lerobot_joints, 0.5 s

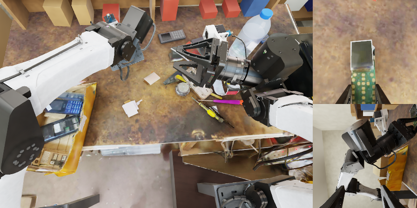R joints 8 85 35 48 -62 90, 331 -116 232, 34 94 -1, -3 0 -100, 57. L joints -38 134 111 -43 -22 -51, 471 23 60, 53 6 -85, 27 -96 10, 37. Camera 86 -17 590, 36 -8 -93, -11 -99 4
{"right_j1.pos": 7.6, "right_j2.pos": 85.0, "right_j3.pos": 34.9, "right_j4.pos": 48.2, "right_j5.pos": -62.4, "right_j6.pos": 89.6, "right_grip.pos": 60, "left_j1.pos": -37.9, "left_j2.pos": 134.2, "left_j3.pos": 110.8, "left_j4.pos": -42.6, "left_j5.pos": -21.7, "left_j6.pos": -50.7, "left_grip.pos": 39}

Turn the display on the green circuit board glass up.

{"right_j1.pos": 7.4, "right_j2.pos": 84.5, "right_j3.pos": 35.5, "right_j4.pos": 46.9, "right_j5.pos": -62.4, "right_j6.pos": 88.8, "right_grip.pos": 61, "left_j1.pos": -38.2, "left_j2.pos": 137.5, "left_j3.pos": 111.8, "left_j4.pos": -45.3, "left_j5.pos": -24.5, "left_j6.pos": -49.5, "left_grip.pos": 35}
